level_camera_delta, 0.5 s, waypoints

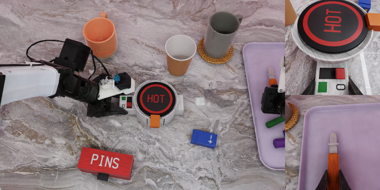R 336 686 349, 10 71 70, 99 -3 -11, 17. L -70 699 322, 74 67 -1, 0 -1 -100, 44. Camera 723, -2 89 45, 100 2 0

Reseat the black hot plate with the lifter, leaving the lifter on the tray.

R498474523512496500483 L500500500500500500456
